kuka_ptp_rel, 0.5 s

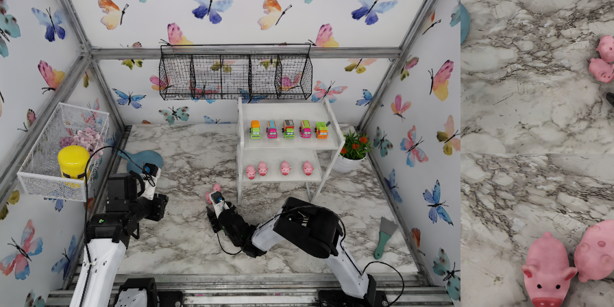R joints 63 130 58 48 28 10, 316 119 23, 79 49 -37, 53 -85 1, 45. L joints 0 48 47 -45 12 11, 252 278 201, 68 -19 -71, -26 -97 1, 45. Camera -126 68 872, 63 -1 -77, -1 -100 1

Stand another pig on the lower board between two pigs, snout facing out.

R: PTP_REL {A1 -1.38, A2 3.64, A3 5.64, A4 -1.87, A5 -0.81, A6 -0.37}
L: GRIP(45.0)
